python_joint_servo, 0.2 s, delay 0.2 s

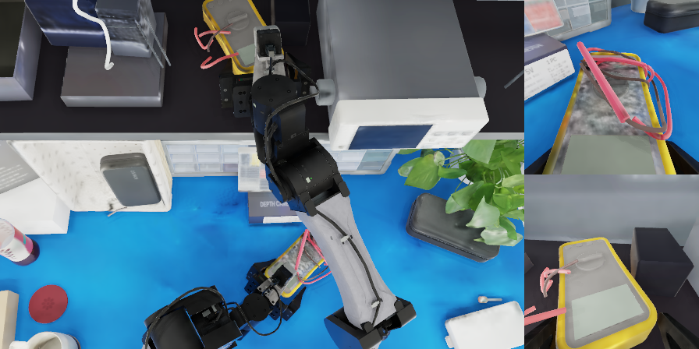R joints 30 109 138 -40 24 4, 484 -28 498, 98 10 -19, 10 -99 0, 92. L joints -60 118 25 72 -14 -6, 241 -104 20, 65 -66 -37, -72 -70 -1, 91. Camera 4 3 1082, 43 -5 -90, -2 -100 4
right.servo_j([0.530, 1.898, 2.404, -0.692, 0.419, 0.071])
right.gripper.move(0.092)
left.servo_j([-1.053, 2.064, 0.438, 1.250, -0.241, -0.097])
left.gripper.move(0.091)

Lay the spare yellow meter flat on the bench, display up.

right.servo_j([0.509, 1.963, 2.474, -0.714, 0.367, 0.060])
left.servo_j([-1.045, 2.073, 0.432, 1.301, -0.236, -0.090])
left.gripper.move(0.092)
